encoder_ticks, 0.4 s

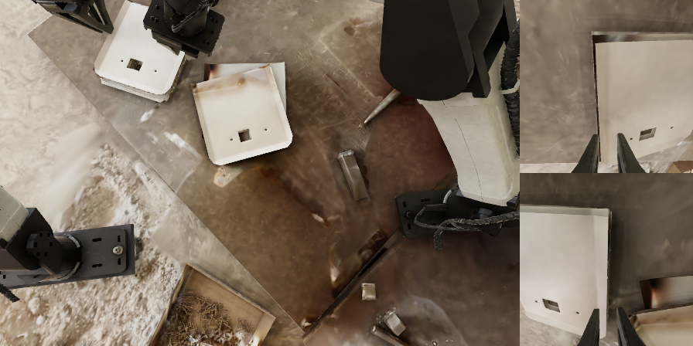R joints 51 136 117 -55 -4 76, 319 99 51, 11 26 -96, -39 -88 -28, 16. L joints -6 125 100 -72 15 20, 385 238 54, -14 -24 -96, -40 -87 28, 17. Camera -10 2 516, 21 -1 -98, -12 -99 -1
2634,3598,3376,1424,2001,2912,16,1980,3474,3185,1234,2214,2277,17

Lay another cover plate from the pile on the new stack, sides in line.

2608,3424,3173,1438,1969,2785,16,1914,3296,2995,1309,2239,2085,16
